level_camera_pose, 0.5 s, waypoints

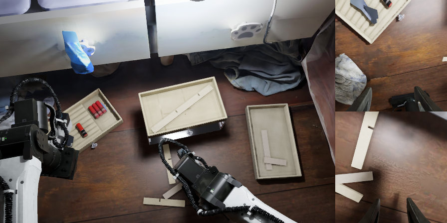R 90 909 101, -5 97 23, 85 -8 52, 39. L -260 787 127, 0 100 -1, 99 0 -12, 60. Camera 967, 0 95 32, 100 0 0
R523727275495597523585492552039 L435697282500600499599500488060

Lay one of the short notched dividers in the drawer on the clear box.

R509726280494593537596496526039
